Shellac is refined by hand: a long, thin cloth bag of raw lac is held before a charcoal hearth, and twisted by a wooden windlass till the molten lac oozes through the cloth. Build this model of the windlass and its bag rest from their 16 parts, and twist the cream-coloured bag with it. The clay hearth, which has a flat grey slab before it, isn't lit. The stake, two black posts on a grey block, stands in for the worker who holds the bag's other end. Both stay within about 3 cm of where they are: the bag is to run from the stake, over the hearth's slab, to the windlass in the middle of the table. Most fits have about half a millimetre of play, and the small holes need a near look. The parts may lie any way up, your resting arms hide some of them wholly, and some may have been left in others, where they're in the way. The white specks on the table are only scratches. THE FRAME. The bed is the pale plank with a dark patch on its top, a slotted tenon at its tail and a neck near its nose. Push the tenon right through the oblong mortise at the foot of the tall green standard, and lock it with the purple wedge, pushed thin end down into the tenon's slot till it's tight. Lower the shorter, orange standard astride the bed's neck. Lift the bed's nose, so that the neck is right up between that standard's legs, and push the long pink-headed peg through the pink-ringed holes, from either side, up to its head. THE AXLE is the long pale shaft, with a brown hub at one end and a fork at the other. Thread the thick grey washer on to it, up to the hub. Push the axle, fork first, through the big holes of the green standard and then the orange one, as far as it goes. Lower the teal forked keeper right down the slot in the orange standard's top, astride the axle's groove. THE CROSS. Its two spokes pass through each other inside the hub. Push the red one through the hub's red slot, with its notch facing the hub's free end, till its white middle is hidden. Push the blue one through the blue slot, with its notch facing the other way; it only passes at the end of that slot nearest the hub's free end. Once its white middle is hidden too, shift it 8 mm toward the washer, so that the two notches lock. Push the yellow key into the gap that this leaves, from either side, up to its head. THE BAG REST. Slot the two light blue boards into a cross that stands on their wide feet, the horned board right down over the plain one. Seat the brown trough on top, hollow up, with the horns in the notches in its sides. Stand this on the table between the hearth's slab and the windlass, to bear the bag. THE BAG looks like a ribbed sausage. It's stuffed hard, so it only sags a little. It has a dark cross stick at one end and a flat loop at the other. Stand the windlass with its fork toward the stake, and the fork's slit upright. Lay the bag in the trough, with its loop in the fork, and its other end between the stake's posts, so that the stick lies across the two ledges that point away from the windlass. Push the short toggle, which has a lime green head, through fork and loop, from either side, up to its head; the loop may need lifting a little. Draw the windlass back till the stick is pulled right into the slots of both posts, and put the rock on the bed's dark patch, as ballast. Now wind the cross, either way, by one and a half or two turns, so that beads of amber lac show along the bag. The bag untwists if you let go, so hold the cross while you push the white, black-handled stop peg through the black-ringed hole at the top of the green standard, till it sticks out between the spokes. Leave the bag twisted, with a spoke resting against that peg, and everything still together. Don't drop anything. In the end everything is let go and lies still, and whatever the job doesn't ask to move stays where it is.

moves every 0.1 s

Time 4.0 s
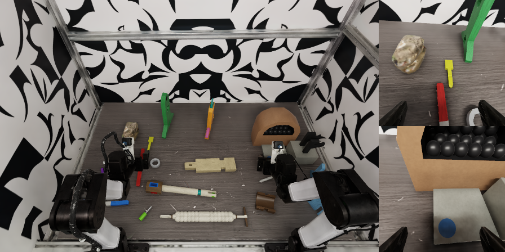C551 R591709374509551586600493494090 L442703377512543589599491491090

R499492497 L499491496
R498484494 L498482493
R498463487 L497462485
R498448481 L496447478500500500500
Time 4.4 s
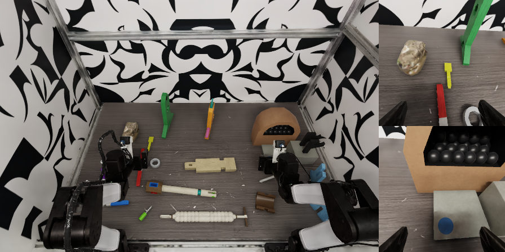C551 R591702371509549587600493494090 L442695374512541590599491491090

R496445474495500501500 L501445470492500501500
R494450470489500501500 L506451465484500502500
R492462466479500502500 L510470461475500503500
R491474459472500502500 L512489456467499505500
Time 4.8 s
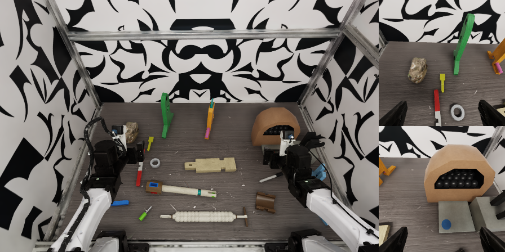C551 R588680366506550586600495496090 L444672367512543589599491491090

R491486456467500502500 L510505454463497505500
R492492453466500502500 L508507453462496506500
R496502462473501502500 L501509463472495505500
R496502464476501502500 L499507465475495505500
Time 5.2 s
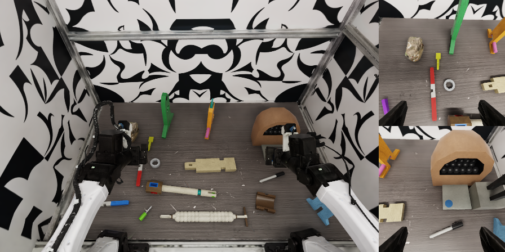C551 R585673357504570571600496498090 L448669358510567574600493494090

R495500467478500502500 L499505467477495505500
R492491471481499503500 L502497471479496505500
R494489480487500503500 L500494479486497504500
R495492481489500502500 L498497480488496503500
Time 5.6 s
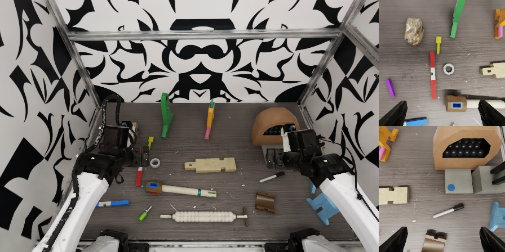C551 R584671350503581559600498499090 L450669352506579562600495496090

R496494482489500502500 L498499481489496503500
R495491484491500502500 L500495484490497503500
R495488487493500502500 L500493487492498503500
R495490488493500502500 L498493488492498503500
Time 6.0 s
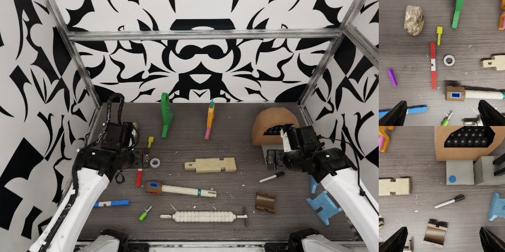C551 R583669347502586552600498499090 L450668348504584554600497498090

R496491489493500502500 L498494488493498502500
R496490489494500502500 L499494488493498502500
R496490490495500502500 L500495488494498502500
R497492492497500502500 L499496491495498502500
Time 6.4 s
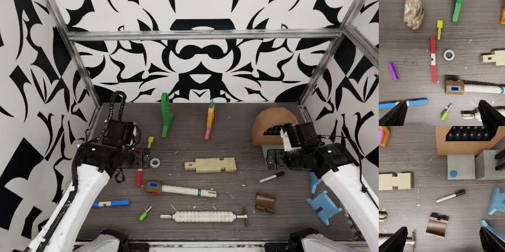C551 R582668345501588547600499499090 L451667346503587549600497499090

R498494494 L498497494497499502500
R498495496 L497497496498499502500
R498494497 L497496497
R498494498 L498495498
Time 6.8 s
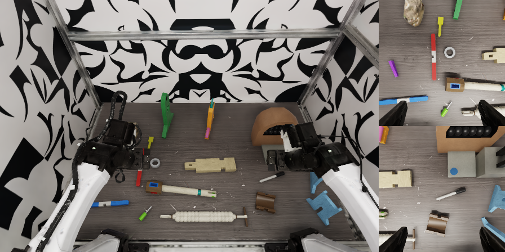C551 R582668344501589545600499499090 L451667345502588547600498500090

R498494499 L498496498
R498494500 L499498499
R499496500
R499498500
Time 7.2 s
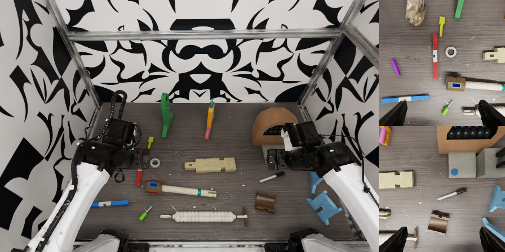C551 R581666343500589546600500499090 L450666345501588547600499500090

hold
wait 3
R494501507502500500500
R488503514503501499500
R479505525506502499489
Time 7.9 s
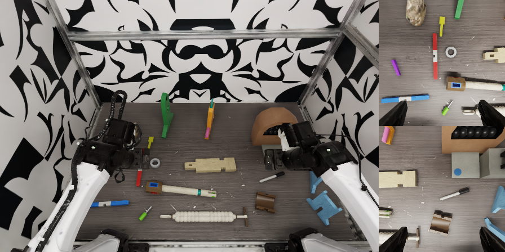C551 R578667344499589545600501501088 L450666345501588547600499500090

R476506535509504499489
R476504539511506499494
R477503541512508499492
R476503542513508499493
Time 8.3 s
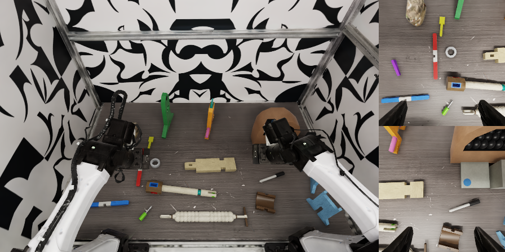C551 R569671354501587550600499500075 L450666345501588547600499500090

R476501543513508499500
R476499544514508500492
R476497545515508500492
R476498543515508500500
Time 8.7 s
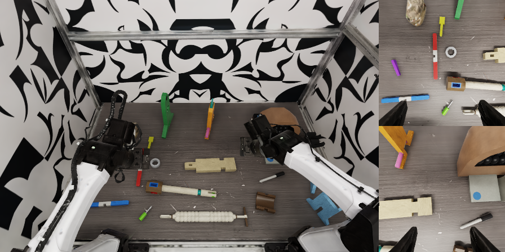C551 R560674364504582557600499496066 L450666345501588547600499500090

R475498543515507499493
R475498543515507499493
R476498542514507500500
R476498542514508500492
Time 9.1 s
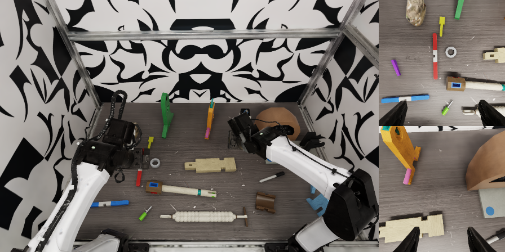C551 R550677375506577564600498492057 L450666345501588547600499500090

R475498542514508500492
R475498541514507499500
R476499540514507499492
R477500540514507499492
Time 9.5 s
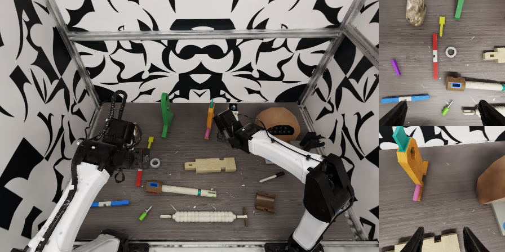C551 R541679386509570571599498489046 L450666345501588547600499500090

R477500539513507499500
R476500539513507499500
R476500538513507499500
R479501536512507499500
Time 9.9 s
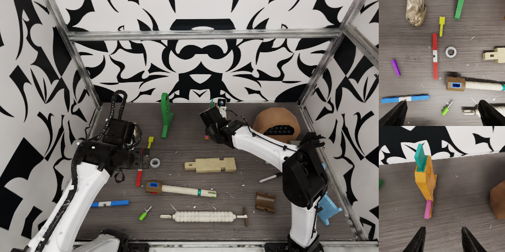C551 R531680398512563577599499485044 L450666345501588547600499500090

R487500526510506499500
R491500523509506499500
R492499520508506498500
R491499520508505499500
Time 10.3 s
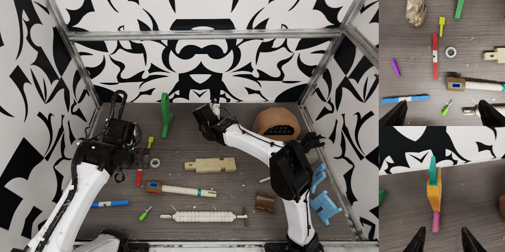C551 R526681404514558580598500482044 L450666345501588547600499500090

R492502517506505498500
R496504513505504498500
R497503513505504498500
R498503511504504498500
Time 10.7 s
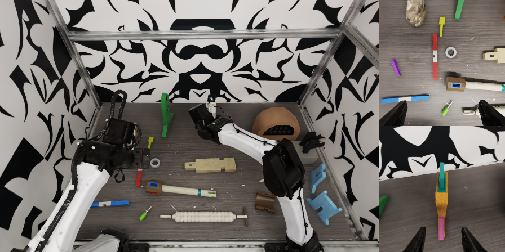C551 R523681408516555582598501481044 L450666345501588547600499500090

R497503511504504498500
R497503510504503498500
R499504508504503498500
R501504507503503498500
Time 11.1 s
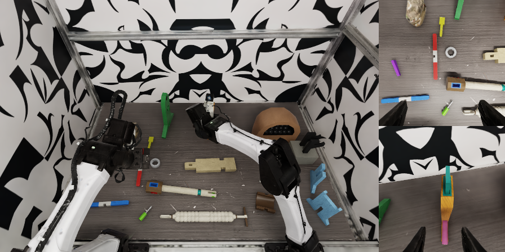C551 R522682410516554583598501480044 L450666345501588547600499500090

R501503506503503498500
R502502505503503498500
R503502504502503498500
R502503504502503498500
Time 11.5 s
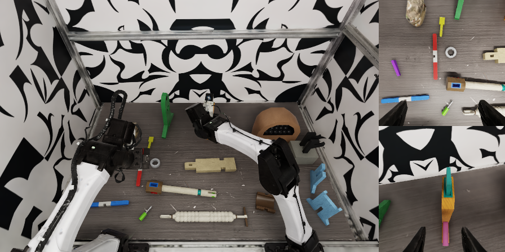C551 R521681410517553583598501479044 L450666345501588547600499500090

R502503504502502498500
R503505502
R502503501
R502503500
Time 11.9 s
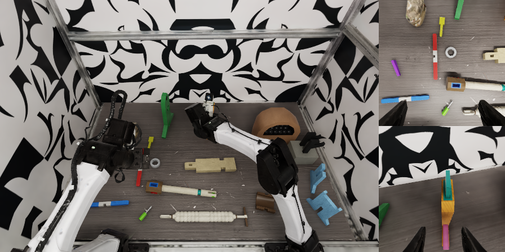C551 R522681411518551584597501478044 L450666345501588547600499500090

R502504499
R501505499
R501505498
R501504499
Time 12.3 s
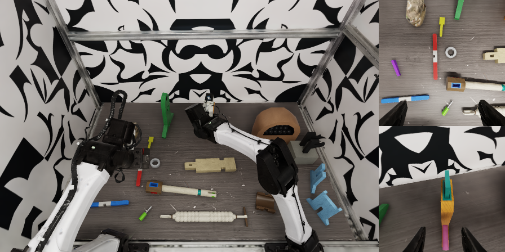C551 R522682411519551584597501477044 L450666345501588547600499500090

R501503499
hold
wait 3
R503503506
R507507512500501500500
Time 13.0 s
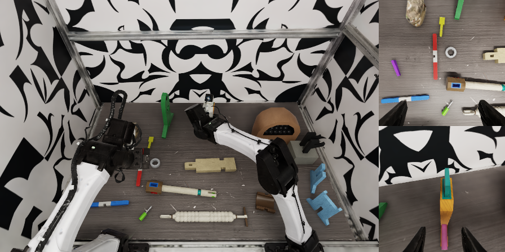C551 R522682411519551584598500478044 L450666345501588547600499500090

R508511517
R510514521
R508510521
R504502520
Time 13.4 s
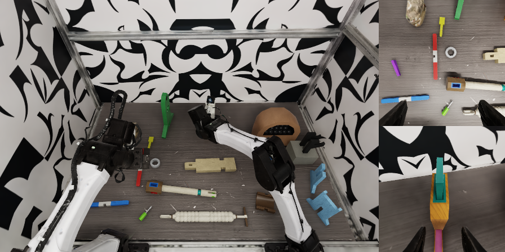C551 R526690415522553582597496476044 L450666345501588547600499500090

R500495517503499503500
R498492515503499503500
R498493514503499503500
R499495514502499503500
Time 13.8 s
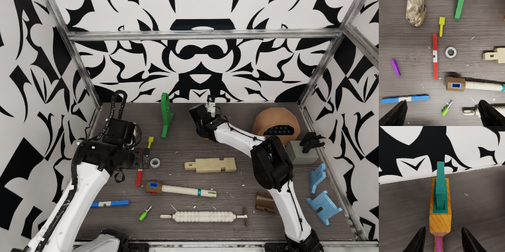C551 R526690418522552583597497476044 L450666345501588547600499500090

R500497515502500503500
R500496514502500503500
R499494512502499503500
R499493508502499503500
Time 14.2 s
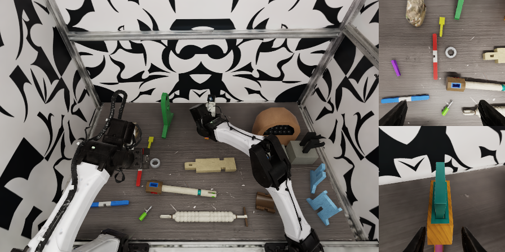C551 R527692420522552583597496476044 L450666345501588547600499500090

R498492507502499503500
R498492507502499503500
R498492506502499503500
R499492506501499503500
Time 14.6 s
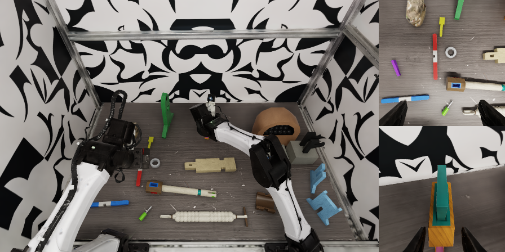C551 R527691421521552583597497477044 L450666345501588547600499500090

R499493506
R499494504
hold
R500504499
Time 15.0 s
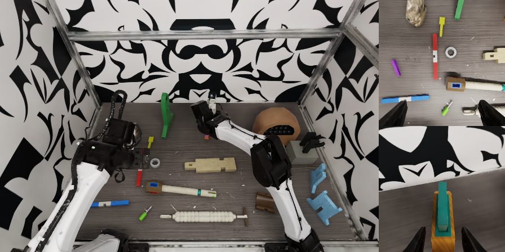C551 R526689422520551584597500477044 L450666345501588547600499500090

R500504498
R500503498
R501503498
R501502499
R500502499
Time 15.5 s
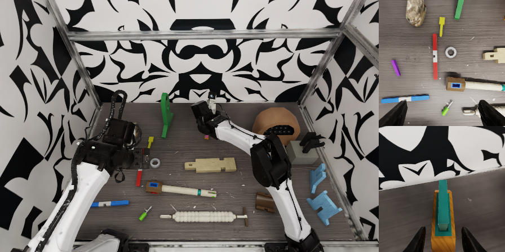C551 R526689422520551584597500477044 L450666345501588547600499500090

R500502499
hold
hold
R500500500500501500464
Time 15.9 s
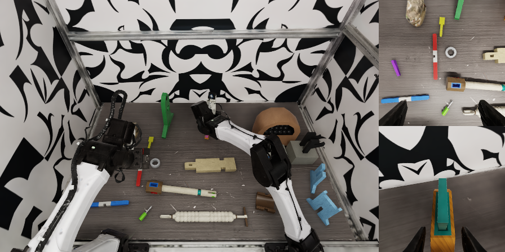C551 R526690422520552583597499477035 L450666345501588547600499500090

R500500500500500500464
R500500500501500500482
R500500500501500500489
R500499500501501500489
R500499500501501500489
R501500500
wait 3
R501492500
R501484500
R503469490
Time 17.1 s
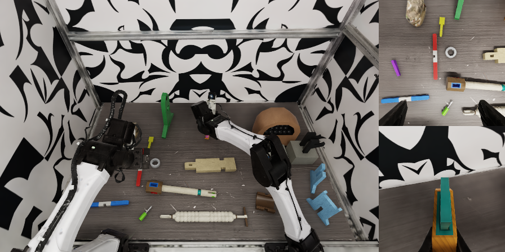C551 R526690422520552583597499477020 L450666345501588547600499500090

R505455480
R511452468500503500490
R516450458501504501490
R518449455504505503490
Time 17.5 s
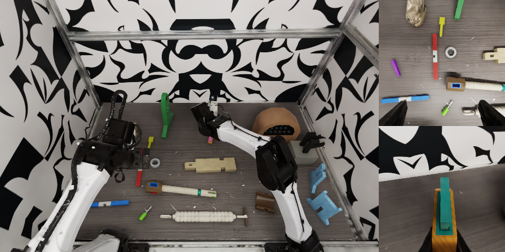C551 R529686413523555580597494476020 L450666345501588547600499500090

R519451455505506504490
R519454457506507505490
R519458458506507504490
R520462457505507504490
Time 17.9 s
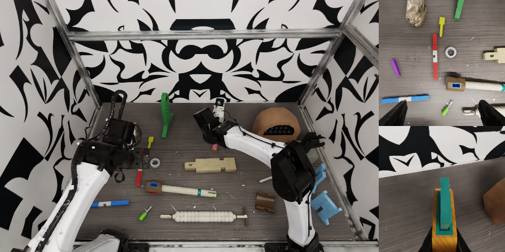C551 R534680399526555580596495472020 L450666345501588547600499500090

R521466456505507504490
R522468455505507504490
R523472454505508503490
R523475455505508503490
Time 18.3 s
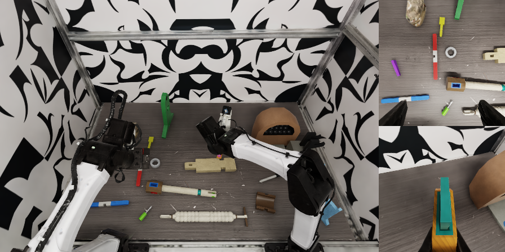C551 R539677386529555578594496468020 L450666345501588547600499500090

R523479454505508503490
R519480468505507503490
R520484468505507502490
R521488467505507502490
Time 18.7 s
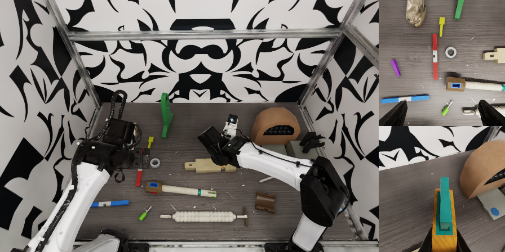C551 R543677375532554578593497463020 L450666345501588547600499500090

R524492458504507501490
R519488468504506502490
R519489469504506502490
R521493467505507502490
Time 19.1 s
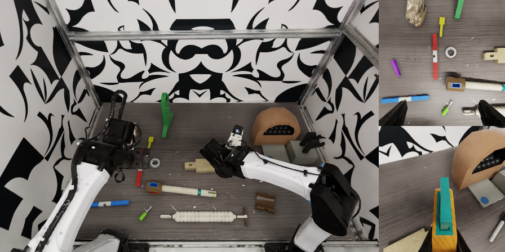C551 R546680365535555576592498460020 L450666345501588547600499500090

R525499460504507500490
R520494470504506500490
R521493471504506501490
R521493471505506501490
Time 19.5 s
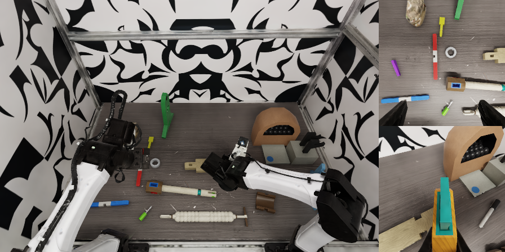C551 R549684355537555575590499457020 L450666345501588547600499500090

R523496468504506500490
R521495471504505499490
R519493479503505499490
R518495484503504498490
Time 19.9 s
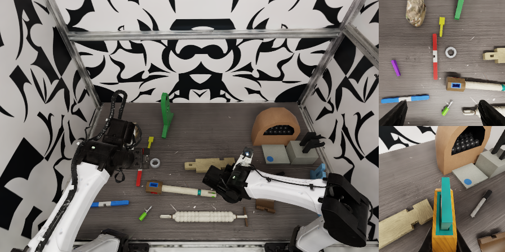C551 R552687347538555574589501454020 L450666345501588547600499500090

R515495488503504498490
R514495489503503498490
R513495491503502498490
R512496492503502497490
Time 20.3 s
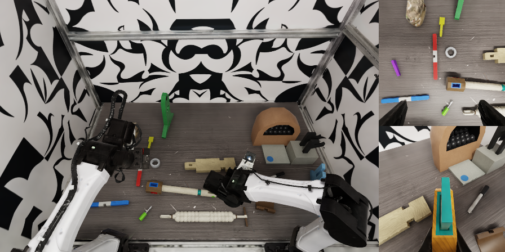C551 R554689345540555574588502452020 L450666345501588547600499500090

R512495492503501497490
R511495492502501497490
R511497492502501497490
R511496494501501497490
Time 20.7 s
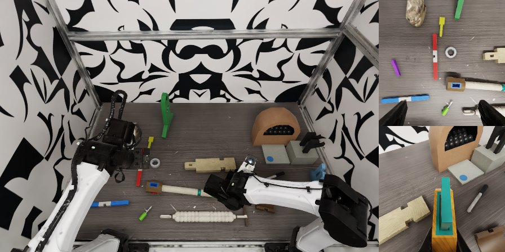C551 R554690344540553575587503451020 L450666345501588547600499500090

R510495495500501497490
R510495495499501497490
R510494495499500497490
R510495495499500496490
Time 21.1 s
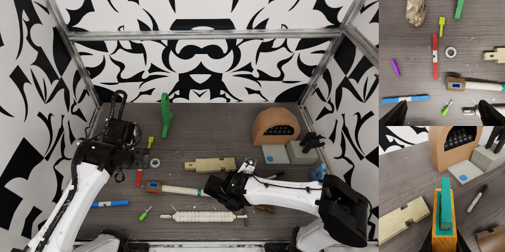C551 R554690344540552575587504451020 L450666345501588547600499500090

R510495495499500496490
R509495496499500497490
R507495497
R504495498
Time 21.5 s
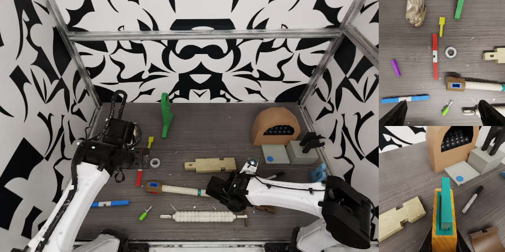C551 R557689342541552575587501451020 L450666345501588547600499500090

R501497500
hold
hold
R498499501
R498499501
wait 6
R499501501500500499490
R499503501
R499506501
R499509501499500497490
